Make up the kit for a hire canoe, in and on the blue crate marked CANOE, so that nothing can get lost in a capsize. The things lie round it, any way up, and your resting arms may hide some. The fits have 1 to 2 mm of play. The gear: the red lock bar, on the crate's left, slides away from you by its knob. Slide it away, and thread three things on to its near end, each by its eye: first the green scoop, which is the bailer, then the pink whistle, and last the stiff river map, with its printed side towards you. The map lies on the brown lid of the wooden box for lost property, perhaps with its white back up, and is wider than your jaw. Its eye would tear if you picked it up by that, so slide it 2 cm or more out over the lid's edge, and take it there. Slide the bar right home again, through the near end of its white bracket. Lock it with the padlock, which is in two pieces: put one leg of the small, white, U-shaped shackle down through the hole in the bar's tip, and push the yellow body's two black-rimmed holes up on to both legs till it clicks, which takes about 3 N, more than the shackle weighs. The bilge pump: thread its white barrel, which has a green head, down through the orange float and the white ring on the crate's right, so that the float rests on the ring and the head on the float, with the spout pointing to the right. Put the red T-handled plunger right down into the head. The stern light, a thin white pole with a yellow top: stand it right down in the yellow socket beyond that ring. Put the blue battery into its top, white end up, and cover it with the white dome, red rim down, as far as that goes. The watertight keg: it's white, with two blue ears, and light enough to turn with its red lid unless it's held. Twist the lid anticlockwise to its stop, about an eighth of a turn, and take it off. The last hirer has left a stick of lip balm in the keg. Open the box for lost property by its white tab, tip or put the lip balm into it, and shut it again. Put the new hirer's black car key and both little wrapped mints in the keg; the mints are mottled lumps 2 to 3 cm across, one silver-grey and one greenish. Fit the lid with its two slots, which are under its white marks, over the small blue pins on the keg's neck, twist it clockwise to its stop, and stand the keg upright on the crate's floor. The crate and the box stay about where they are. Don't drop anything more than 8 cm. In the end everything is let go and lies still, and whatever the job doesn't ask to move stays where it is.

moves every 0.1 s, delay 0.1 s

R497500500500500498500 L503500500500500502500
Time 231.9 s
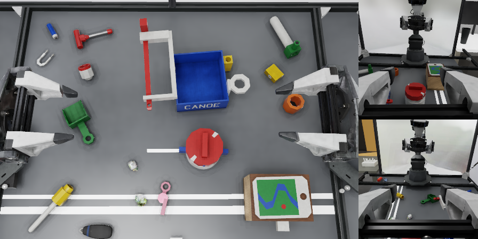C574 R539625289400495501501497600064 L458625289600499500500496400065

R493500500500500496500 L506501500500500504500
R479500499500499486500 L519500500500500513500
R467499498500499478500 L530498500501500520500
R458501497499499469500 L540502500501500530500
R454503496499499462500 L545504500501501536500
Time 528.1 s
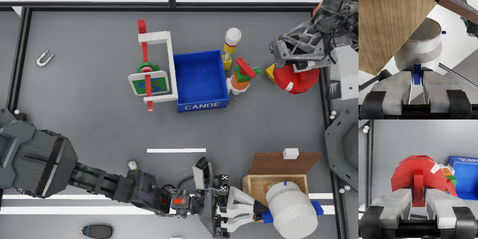C574 R558649317498600500402498479012 L544674251597478490490423563010

R500510500498500497490
R500510500498500497490
R501510499498499496490
R501510499498499496490
R501510499498500496490
R500510500498500497490
R501510500498500497490
R501510500499500497490
R501510500499499496490
R501509500498499496490
R501509500498500497490
R500509500498500497490
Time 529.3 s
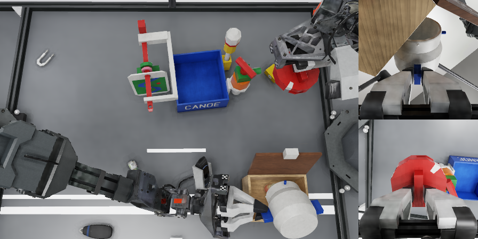C574 R558649317498600500402498479012 L544674251597478490489424564010

R500509499498500497490
R500509499498499497490
R500509500498499497490
R500509499498500497490
R500509500499500497490
R500509500499499497490 L500501499502500500491
R500509500498499497490 L500500499504500500491
R500509500498500497490 L500500497514500502491
R500509500498500497490 L501499496522500503491
R500509499498500497490 L501496496530500505491
R500509499498499497490 L502487498535499505491
R500509500498499497490 L501486499538499506491
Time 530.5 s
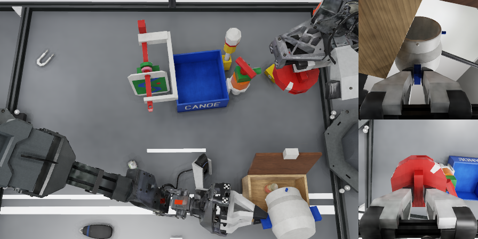C574 R558649317498600500402498479012 L544677248598487484494408538010

R500509500498500497490 L502483500538499506491
R500509500498500497490 L501480501537499506491
R500509500498500497490 L501476501537499506491
R500509500499499497490 L500474502537499506491
R500509500499499497490 L499472501537500506491
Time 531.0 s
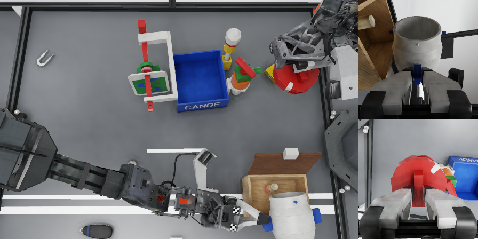C574 R558649317498600500402498479012 L545675249598510484506403477010

R501509499498500497490 L497468501533500505491
R501509500498500496490 L495465502528501503491
R501508499498500497490 L482462506522501501491
R501508499499499497490 L471460510519502500491
R500507500 L454467515519503500491
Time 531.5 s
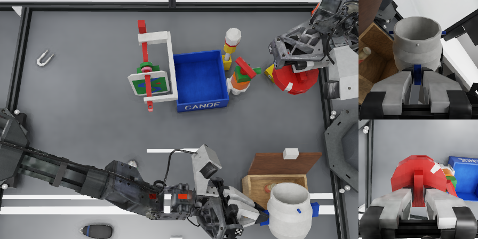C574 R558649317498600500402498479012 L541667252596525491513427433010

R501507500499500497490 L443475519520503500491
R501507500 L436482522521504500491
R501507500 L434487522522504500491
R500507500 L434492522521505500491
R501507500 L434498523521505501491
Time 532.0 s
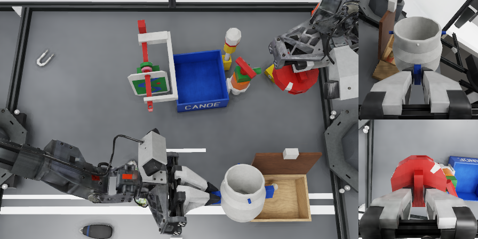C574 R558649317498600500402499479012 L515659261595529494509452413010

R501506500 L434504523521505502491
R501506500 L435508524520504502491
R501506499 L445514524519504502491
R501506499 L454520526518503502491
R500505499 L479532530516503502491
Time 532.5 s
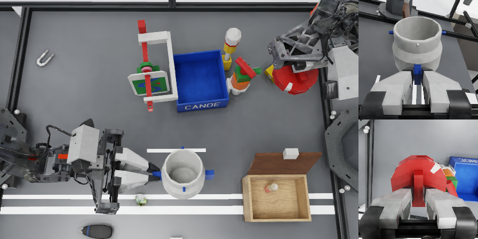C574 R558649317499600500402499479012 L488661270594533497503481402010

R500505500 L500540534514502501491
R500505500 L514551533510503503491
R501505500 L518558529507504504491
R501505500 L514556521504504504491
R500505499 L511548513502503503491
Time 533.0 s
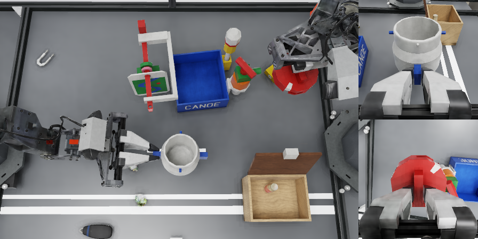C574 R558650317499600500402499479012 L489678283594535498498498400010

R500505499 L506538506
R501505500 L503531503
R501505500 L501521502
R501505500 L500514503
R500505499 L500509503
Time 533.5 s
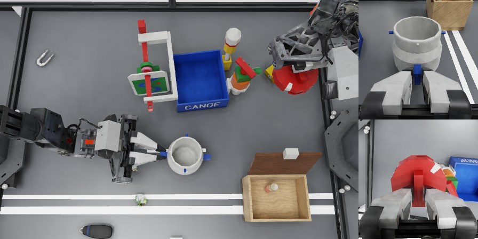C574 R558650317499600500402499479012 L492690284593536495495499400010

R500505499 L500507503
R500504500 L499506503
R500504500 L499506503
R501503500 L499506503
R501503500 L499506503
R501503500 L499506503
R500503499 L499506503
R500503499 L499506503
R501503500 L499507503
R501503500 L499507503
R500503500 L499507503
R500503500 L499506503
R500503500 L499506503
R500502500 L499504503
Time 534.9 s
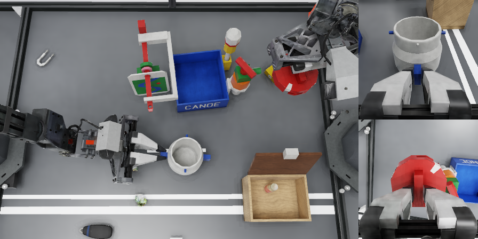C574 R558650317500600499402500479012 L492691284593536495495499400010

R500502499 L499504503
R500502499 L499504503
R500502500 L499504503
R500502500 L499504503
R500502500 L499503503
R500502500 L500502502
R500502500
hold
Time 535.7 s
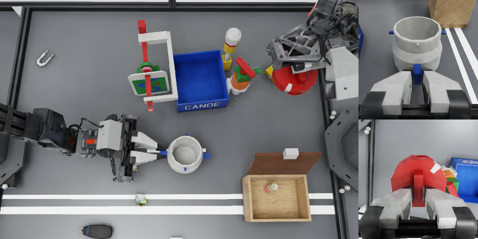C574 R558650317500600499402500479012 L492692285593537496496499400010

hold
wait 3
L499502500
L500503500
L500505500
L500506500
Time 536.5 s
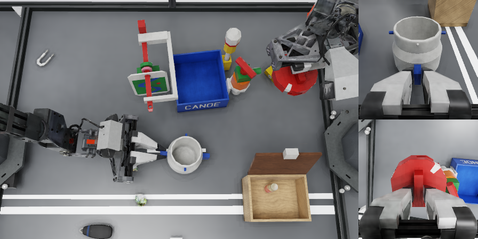C574 R558651317501600499402501479012 L491693285593537496496499400010

L500507500
L500509500
L500500500
L500500500500500500491
hold
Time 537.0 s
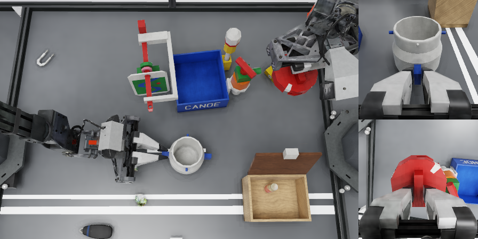C574 R558651317501600499402501479012 L492694285593535496496499400010

hold
hold
hold
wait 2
L499501500500500500523
L499501500500500500523
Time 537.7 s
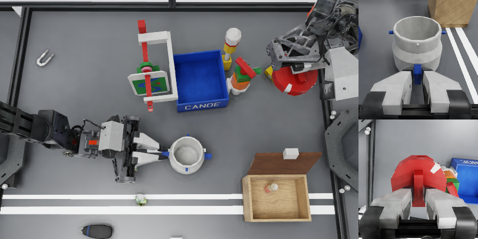C574 R558651317501600499402501479012 L493694285594535496496499400012

L499501500500500501517
L498502500
L498502500
L499502500
L499502500
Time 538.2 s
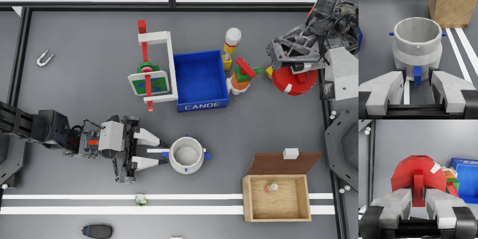C574 R558651317501600499402501479012 L492694285594535496496499400031

L497501500
L495500500
L488496501
L481493501
L478485499500500502523
L476481495500500504523
L478475485499501509512
L479472474499502514500
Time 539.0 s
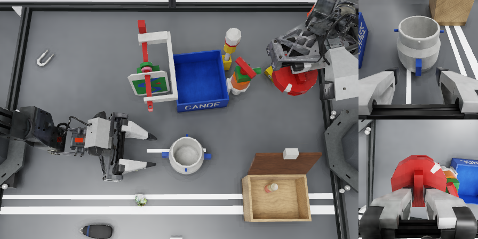C574 R558651317501600499402501479012 L485689286592539497498498400053

L477473461497505519500
L474477453494507522500
L476491446493509527500
L479502440491512531500
L486503456494507522500
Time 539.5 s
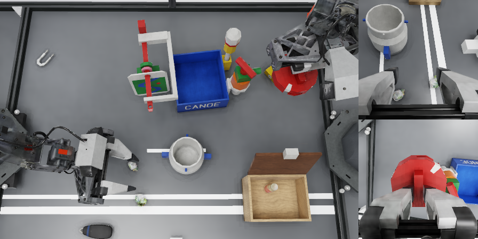C574 R558651317501600499402501479012 L476682269574566488492490401054

L483505459499505525500
L477510454505507532500
L467512452511509538500
L461508457513506539500
L464506470514503533500
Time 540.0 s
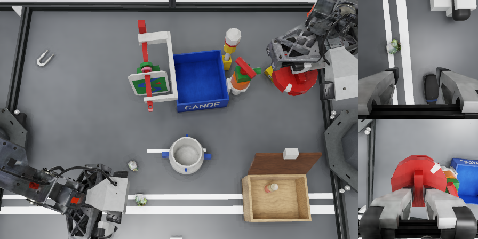C574 R558651317501600499402501479012 L466686249534593484493485401054

L468506478514502526500
L481509488510502516500
L490512493506502509500
L496509497503501504500
L498505498
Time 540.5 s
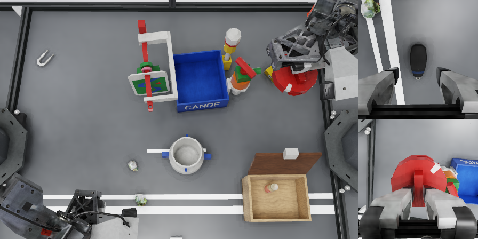C574 R558651317501600499402501479012 L456691242504600497495497400054

L500502498
hold
L500499498
L499498498
L499498498
L499499499
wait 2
L500501499
L500503499
L500506499500501502500
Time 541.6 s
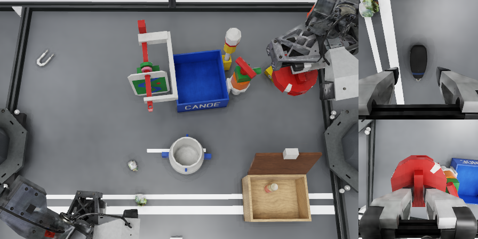C574 R558651317501600499402501479012 L456692242503600498495498400054

L500507499
L500507498500501502500
L501507498500501502500
L501507498500501503500
L501507499
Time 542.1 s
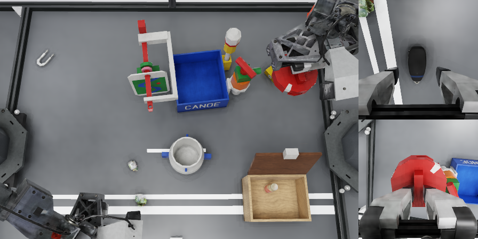C574 R558651317501600499402501479012 L456695241501600498495498400054

L501507500500501502500
L502507501500501502500
L502507501
L502507501
L501508501
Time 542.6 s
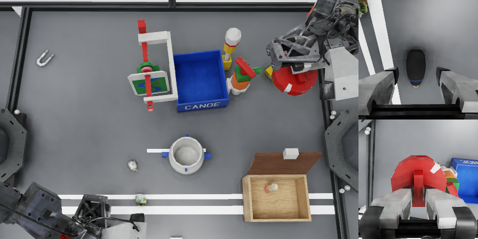C574 R558651317501600499402501479012 L456699240498600498494498400054

L501508501500500501500
L500508501
L499508502
L500508502
L499509502
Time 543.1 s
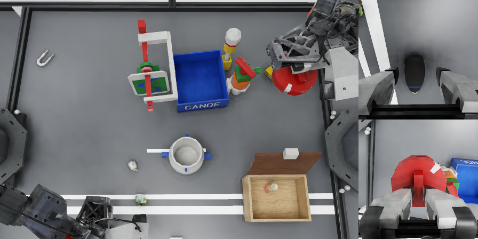C574 R558651317501600499402501479012 L456702240498600497494497400054

L498509503
L497509504
L496509504
L496508504
L496506504
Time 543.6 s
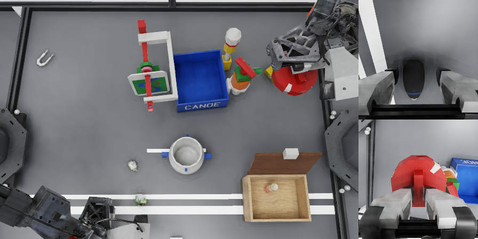C574 R558651317501600499402501479012 L457705239498600497494497400054

L496504504
L497502504501501501460
L496502504501501502460
L496502504501501502460
L497501504501501501470
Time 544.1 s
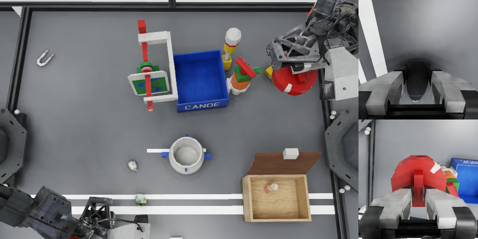C574 R558651317501600499402501479012 L457705239498600497494497400031

L497501503501501501470
L497502503501500501470
L497501503
L497501503
L497502503
L497502503
L497501503
L497501503
L497501503
L497501503
L497501503
L497502503
L500500500500500500490
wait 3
L500498500
L500496500
L500488500
L501479500
L507468505502498497490
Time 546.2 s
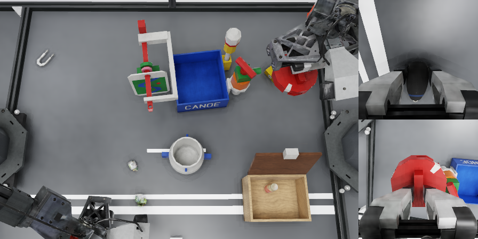C574 R558651317501600499402501479012 L456705240496600499494499400031

L513460509503496494490
L523458523508492489490
L531459534511489485490
L539461544514486480490
L542462548516484478490
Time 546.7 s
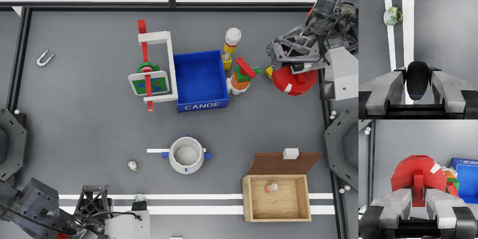C574 R558651317501600499402501479012 L462692250506599512505512401031

L545464551517484474490
L547466553517484471490
L550467552515486467490
L551467551514487465490
L552464546511491462490
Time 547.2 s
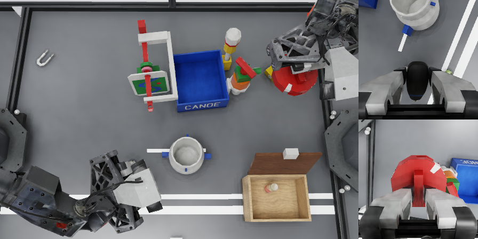C574 R558651317501600499402501479012 L480680272537583541539526412031

L552463541509495461490
L549464529506501462490
L546467520504505464490
L537479510503507472490
L529488503502508478490
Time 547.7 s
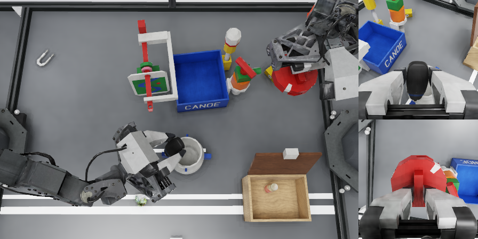C574 R558651317501600499402501479012 L501666286573548549555502417031

L517501500502507487490
L509508500502505494490
L504508501502502498490
L502505502
L501501502
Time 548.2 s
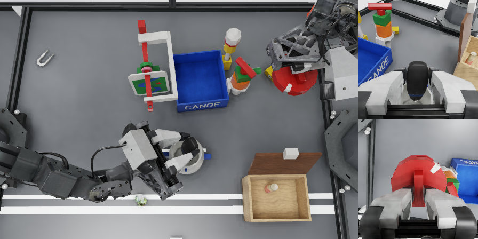C574 R558651317501600499402501479012 L507668286582536544549494413031

L500499503
L500498503
L500497503
L500497503
L500497503
L500497503
L500497503
L500498503
L500498501
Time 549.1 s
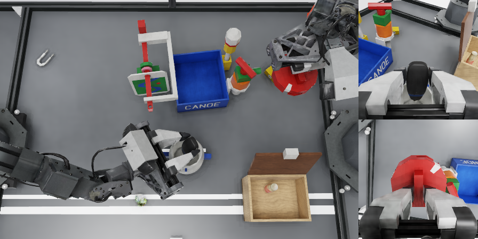C574 R558651317501600499402501479012 L507668286583535544549495413031

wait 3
L500500500
L500502500
L500504500
L500508501
L500508501
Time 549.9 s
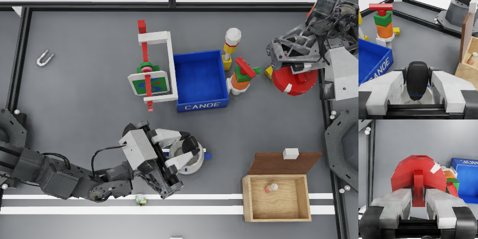C574 R558651317501600499402501479012 L507668287583535544549494413031

L500509501
L500510501
L500509501
L500509500
L500509500
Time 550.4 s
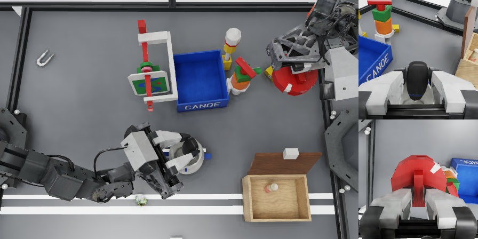C574 R558651317501600499402501479012 L507671287583535544549494413031

L499510501
L500510500
L500510500
L500510501
L499509501
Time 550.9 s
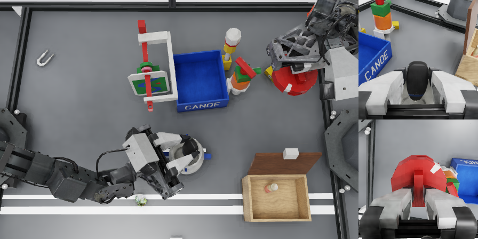C574 R558651317501600499402501479012 L507675287583535544549494413031

L499510501
L499509501
L499510501
L500509501
L499508501
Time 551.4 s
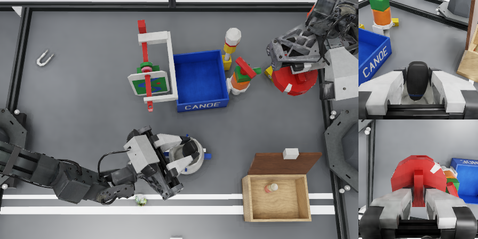C574 R558651317501600499402501479012 L507679287583535544549494413031

L499506501
L499504501
L499503501501500501514
L499501501501500501510
L499501501501500500508
